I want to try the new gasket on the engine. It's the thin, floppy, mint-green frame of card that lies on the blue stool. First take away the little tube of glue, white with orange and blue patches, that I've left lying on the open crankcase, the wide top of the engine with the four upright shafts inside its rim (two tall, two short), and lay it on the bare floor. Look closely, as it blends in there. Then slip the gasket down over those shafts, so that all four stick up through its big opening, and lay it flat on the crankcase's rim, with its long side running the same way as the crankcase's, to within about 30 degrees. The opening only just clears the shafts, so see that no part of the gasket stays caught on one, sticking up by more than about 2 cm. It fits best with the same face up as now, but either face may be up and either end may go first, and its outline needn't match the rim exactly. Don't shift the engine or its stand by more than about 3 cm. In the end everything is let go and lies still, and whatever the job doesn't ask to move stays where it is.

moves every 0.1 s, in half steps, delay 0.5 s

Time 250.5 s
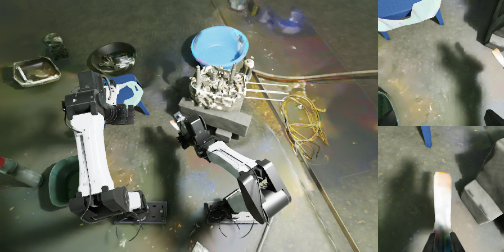C558 R480699362455565561578495563017 L431654351501590544600498503095

R466540523506504503500
R476536524510506505500
R478546522508506505500
R485544515504506502500
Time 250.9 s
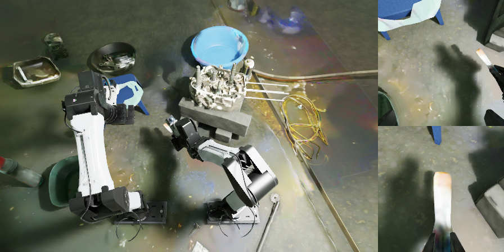C558 R473708363453566558575496566017 L431654351501590544600498503095

R493542509504506500500
R497536506504506500500
R500540504502506500500
R500538502500506498500
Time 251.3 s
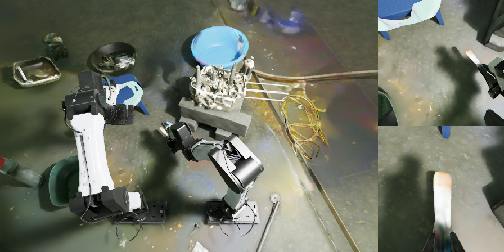C558 R467715365452566558574495567017 L431654351501590544600498503095

R500534502
R502532500
R502536500
R504540498498506498500
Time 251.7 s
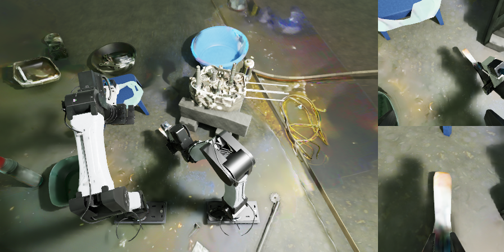C558 R466720366451564559574495567017 L431654351501590544600498503095

R504538498498506498500
R504530498
R504522498
R504520498
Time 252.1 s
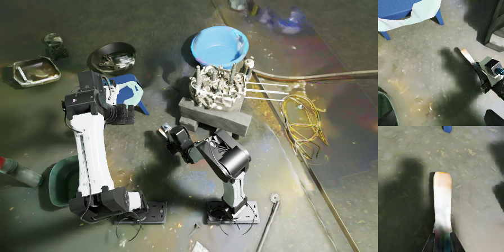C558 R466723366451564559574495567017 L431654351501590544600498503095

R504522496498504498500
R506524497498504496500
R506522497498504496500
R504512498
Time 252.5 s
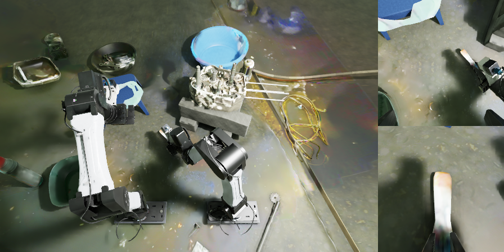C558 R466725366451563560575495567017 L431654351501590544600498503095

hold
hold
hold
hold
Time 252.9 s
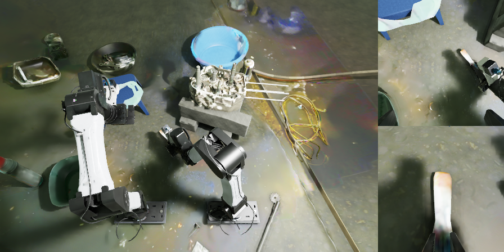C558 R466727366452564560575495566017 L431654351501590544600498503095

hold
R500502500498500500516 L494506503504494494500
R500502500498500500516 L489512509509490491500
R502480496495502508514 L481522516518482481494
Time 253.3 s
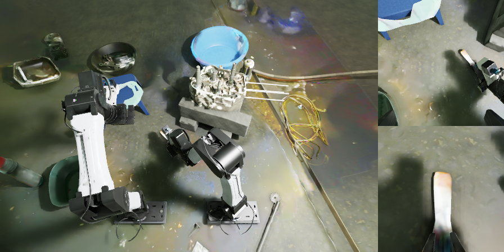C558 R466728366453564561576494565017 L431654351501590544600498503095

R505458490495506516505 L476524522526476476494
R501432494490510527507 L474522528534472473493
R494410497489512535505 L475516536539472471495
R483424507486514541500 L474512542541472471493
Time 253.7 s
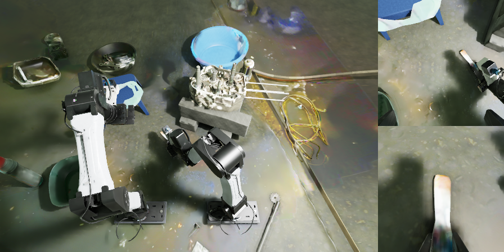C558 R466728366453564561576494565026 L430655351501590544600497503095

R479448510482514543500 L474510546543472472495
R475466516480514544500 L472510548543470472494
R466462525482516547500 L472508546543470472500
R457460534486516549500 L470504546543470472493
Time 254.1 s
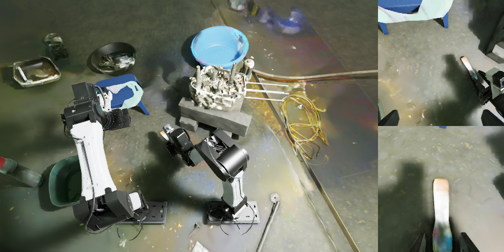C558 R466722365451562561578501562038 L426662352504586551598486516087

R453462536486516551500 L468502545545470472495
R453462538488516551500 L466502545545470472493
R453460538488516551500 L466500543545470472495
R450456540490516551500 L464496543544470474493
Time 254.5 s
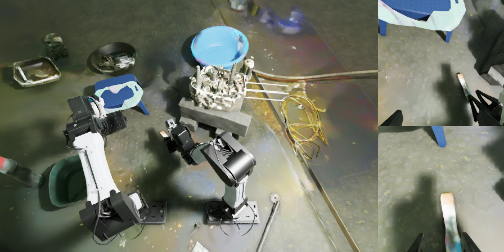C558 R464716366445557561581521555039 L421669355506577563591469529079

R449454538490514551500 L462494543546470474500
R447454536490514551500 L460492543546468476494
R449456536490514551500 L460492541546468476500
R451456536490516549500 L460488541546468476493
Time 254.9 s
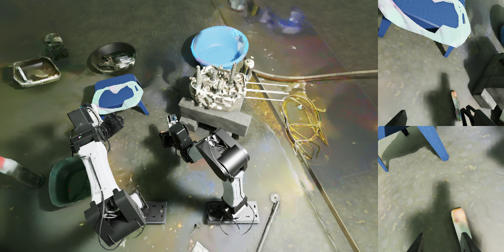C558 R458713371439548563579544542039 L416676360504565576577449539070

R453458536488516549500 L459490539546466476495
R455458536488518549505 L457492536544466476493
R457460538490518549505 L455492534542464475500
R459462539490518547500 L457486532544464478494
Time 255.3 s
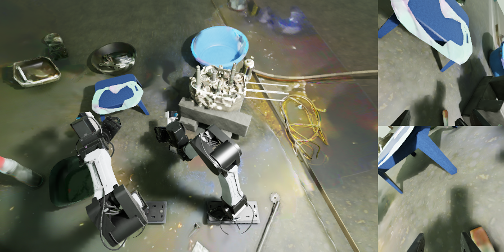C558 R451710377435538566570564532039 L412682364499553585561433542062

R461462539488518547500 L457484530544464478500
R463462537488520547500 L461484529546464478494
R467462537488520549500 L463484529546464478495
R471470534490520545500 L459492535544464480500
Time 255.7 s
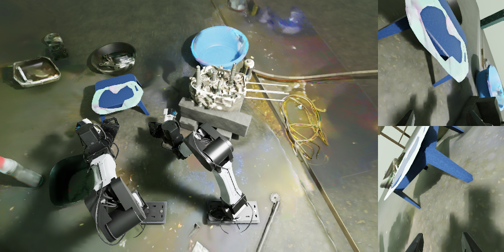C558 R445707380433529568558578523042 L408687367493542590545421541055

R477476532490518541500 L455492536542466481500
R484478529491516535500 L455490532539470487500
R483476533493514532500 L464482527539472489500
R485476535493512530500 L472474524537474491500
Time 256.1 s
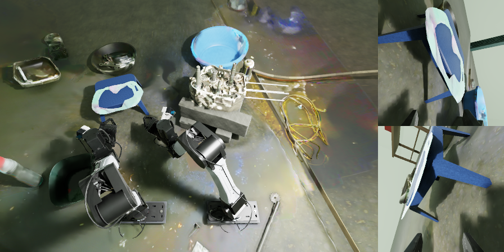C558 R438703386434518573538592512044 L403692371481531593524409535046

R483480535496512526500 L478472520535478493500
R485488529494510522500 L481472516531480495500
R490492519497508514500 L481472512526484496500
R492494517497506512500 L483472515522486498500
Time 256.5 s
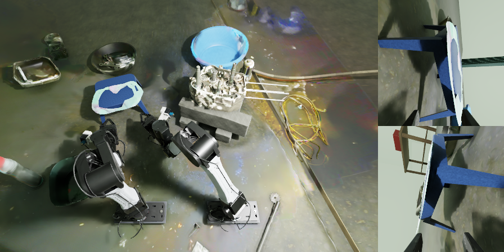C558 R435702389437512577524597505044 L398699376471525593510405528046

R494494518497506512500 L485474515522486498500
R492494521499506514500 L487482517520486496500
R492494521499506514500 L489490515519486494500
R494494518499504510500 L487488511516488495500
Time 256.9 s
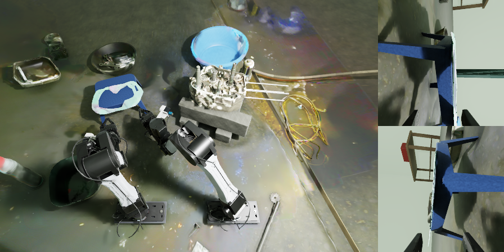C558 R433700393440507580512599501044 L396700379464518591502402520046

R497494512499504506500 L489482507514492499500
R497492508 L492478505512494501500
R497492508 L494480505510496503500
R497492508 L496482506510498503500
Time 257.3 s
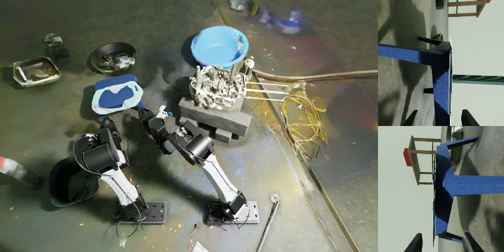C558 R432700395442505581506600498044 L395701380459513590498401514046

R496492506 L497484506508498503500
R497496506 L498488504506498503500
R500502502 L500492502
R500504502
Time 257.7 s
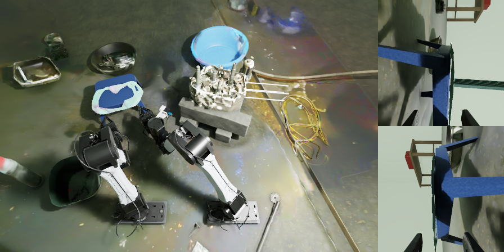C558 R432700396443504582503600497044 L394701381456512589496401511046

hold
hold
hold
hold
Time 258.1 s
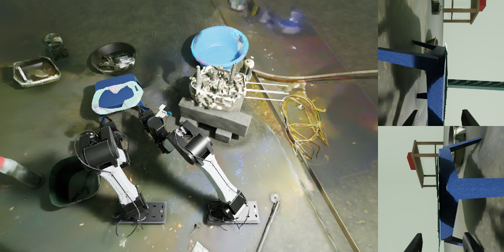C558 R432699397443503582501600498044 L393698382455508589497400507046

R487492511 L491496517
R476482522 L483492531
R478484520 L483494531
R480496520 L486508527494500497500
R484512521496498496500 L486522523492500495500
R484518523494498496500 L486526523490500495500
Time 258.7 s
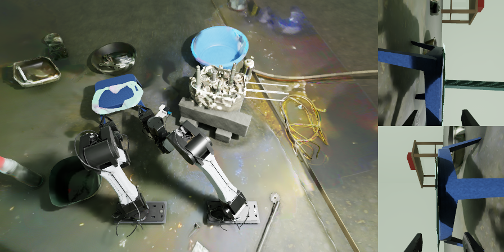C558 R431699397443503582501600498044 L393698382455507589497400507046

R491518517494498496500 L491522515492500495500
R493514513496500496500 L491518511492500497500
R493510513 L491516511494500497500
R492510517 L491516513494500497500
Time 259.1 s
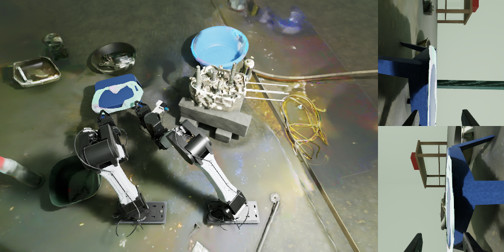C558 R428694401443500583499600500044 L390694387455504589499400503046

R492510517 L491516513494500497500
R492510517 L491516513494500497500
R495510516 L491516511494500497500
R497510510 L493516507492500497500
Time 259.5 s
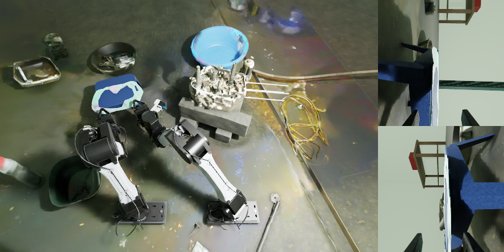C558 R425695403444501583500600499044 L389695390455505589498400504046

R501510506 L496516502492500497500
R503510506 L496514500494500497500
R503510506 L496512500494500497500
R504508504 L496512498
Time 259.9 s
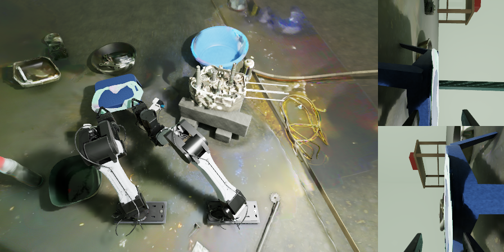C558 R423695405444501583500600499044 L388696393455504589498400504046

R504506504 L496512498
R502504502 L498510500
L500506500
hold
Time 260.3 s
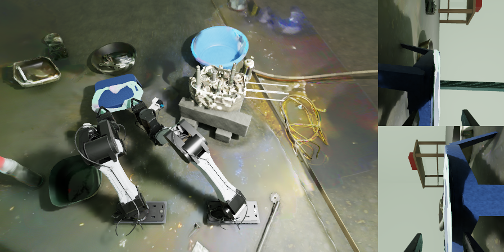C558 R423696406444501583501600499044 L387696393455505589498400505046

hold
hold
hold
hold
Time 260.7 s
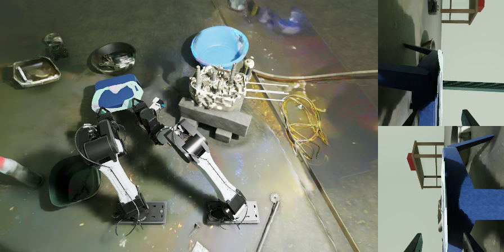C558 R423697407444503583502600498044 L387698393455508589497400507046

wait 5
R500500500500500500460 L500496500502502500460
R500500500500500500460 L502496500502502500460
R500500500500500500478 L502496500502502500476
R500500500500500500492 L500498500502500500492
R500500500500500500492 L500498500502500500493
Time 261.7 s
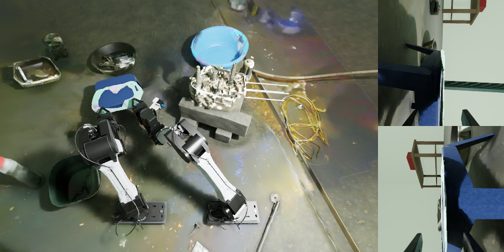C558 R423697407443503582502600498044 L387698393455508589496400508046

R500500500500500500492 L500498500500500500493
hold
hold
hold
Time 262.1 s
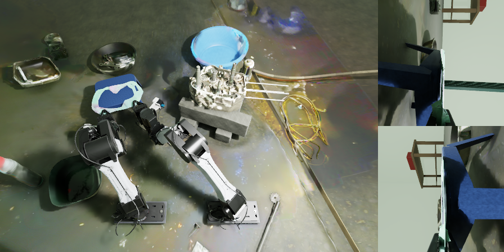C558 R423697407443503582502600498009 L388698394455508589496400508009

hold
R500474498502500500506 L500472498504500502506
R500450496504500502500 L500448496506500503500
R503420494510500505500 L501418492512500505500
R505388492515500507500 L501398490516500505500
R517360487521502510500 L511392489517500508500
R527352484523504508500 L519390488520502506500
R552356476523506508500 L541386485520504506500
R571364472522510506500 L556386485520506506500
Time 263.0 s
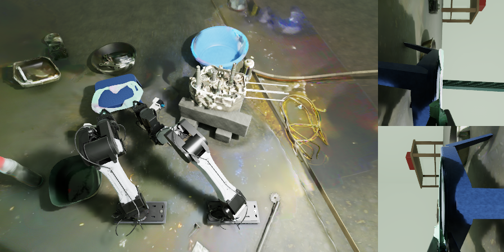C558 R423697407443503582502600498009 L388695394456507589497400507009

R585366469524512506500 L572390484520508506500
R591360472525512508500 L576396482518508504500
R589364467522512506500 L576400480514508501500
R587370465516512503500 L572402480510506501500
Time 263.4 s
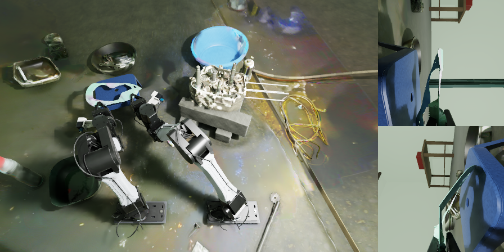C558 R425679405443493582498600507009 L390677392457496590502400496009

R587372463510512503500 L570400482504506498500
R587376465506512501500 L569398486500506498500
R593388468502512498500 L577402489496506498500
R597402468498512496500 L583416491492508497500
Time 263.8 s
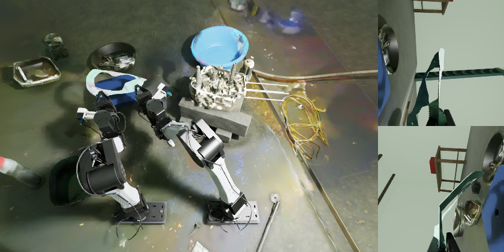C558 R436663403448483584495598517010 L400660391463485592505401486009

R595432472494510496500 L583446497488506499500
R588456475493510493500 L576470500486504501500
R580474479493508493500 L570484500486502501500
R580488481492506495500 L570494500488502501500
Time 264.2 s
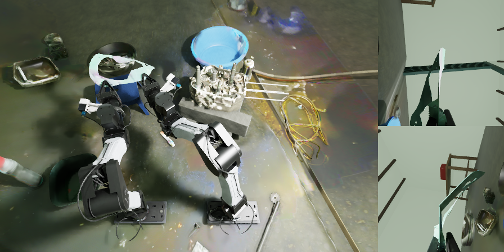C558 R449642398454475585493597524010 L413641388467478592505403478009

R584488479494504497500 L574492498492502501500
R586486477498502498500 L577488496494502503500
R586486477498502500500 L579490497496502504500
R586492477500502502500 L578494499
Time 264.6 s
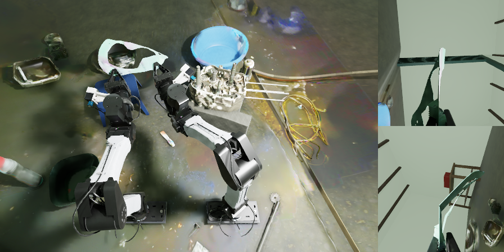C558 R464628396460474588495596526010 L427628388474478594502403477009

R586500479498502504500 L576504502496500504500
R588504479498502504500 L580508507496500504500
R588504481498502504500 L580506507500500502500
R584498479500502504500 L578498505502500502500
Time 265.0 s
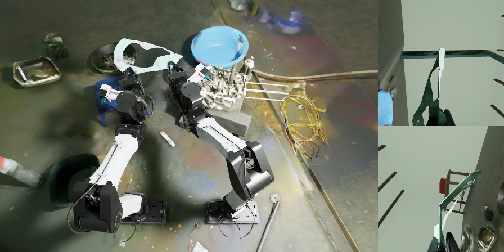C558 R478626395464477591499597524010 L441627389478481596501402480009

R584496477502502504500 L576496502502500502500
R584496477502502504500 L576494502502500502500
R584496477501502506500 L578494503
R584496477501502506500 L580498503502500500500
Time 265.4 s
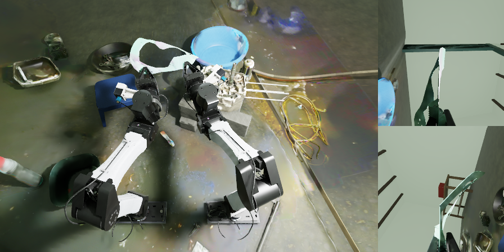C558 R493627395468478592500597523010 L456628389482482597501402482009

R584496477501502506500 L578500503502500500500
R580498477502502504500 L576500502502500502500
R578496477502502504500 L574498504502500502500
R570496478502502504500 L568498504
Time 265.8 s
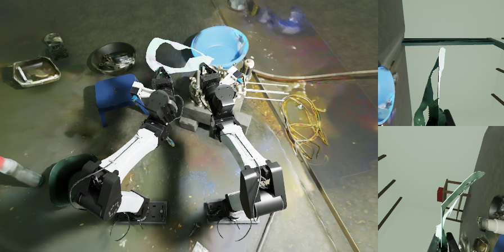C558 R508628394471478593501597523010 L470629390487482597501402482009

R560494477 L558498503500498500500
R548494478504502504500 L546498502
R530492478504500504500 L526498500
R524488480506500504500 L520500500500496502500
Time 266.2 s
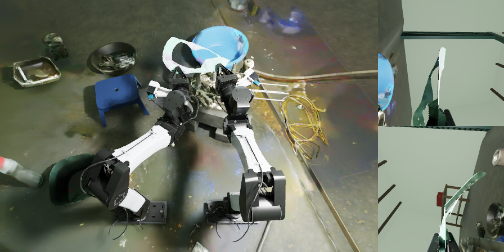C558 R523629394475479594502597522010 L485630391490482598500402482009

R524486480506500504500 L518500500
R526486480506502504500 L522500502500498502500
R524488480506504504500 L522500502
R522490482506502504500 L518502502
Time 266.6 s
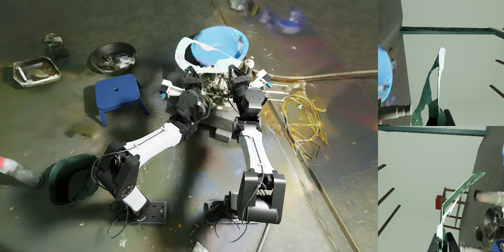C558 R534630393477480595502598521010 L496630392493481598500402481009

R522490482506502503500 L518502502
R522490482506502503500 L520502502500498502500
R517492483504502502500 L516502501
R511492485 L508502501
